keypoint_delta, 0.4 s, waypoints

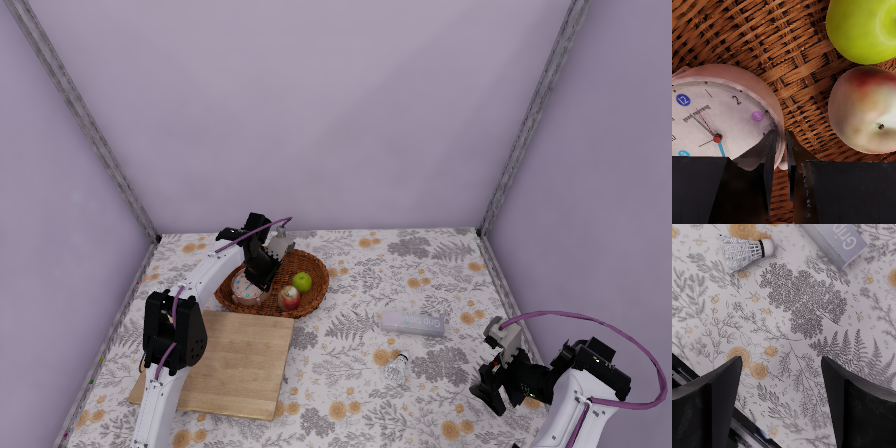R 296 723 272, -51 64 57, 75 2 66, 69. L -216 829 570, 21 94 26, 80 -1 -60, 9. Camera 885, -1 71 71, 100 1 0

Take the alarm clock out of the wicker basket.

R500500500503500503497500497 L495431481495497513509496503
